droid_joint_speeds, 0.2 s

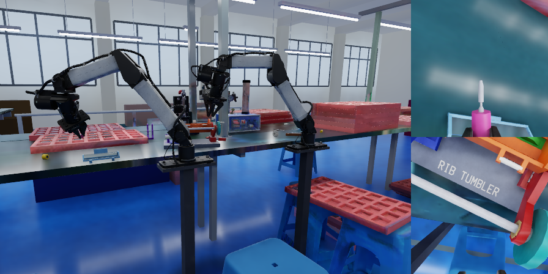R joints 69 124 124 -78 12 58, 202 107 172, 27 11 -96, 17 -98 -7, 22. L joints 64 127 108 -68 36 41, 280 666 104, 55 -22 -81, 26 -87 41, 12. Camera -882 649 288, 89 -42 -18, -43 -90 0

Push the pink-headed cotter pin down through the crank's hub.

[0.09, -0.05, -0.18, 0.30, 0.18, -0.34, 0.75, -0.10, -0.24, -0.31, 0.01, 0.11, -0.46, 1.00]
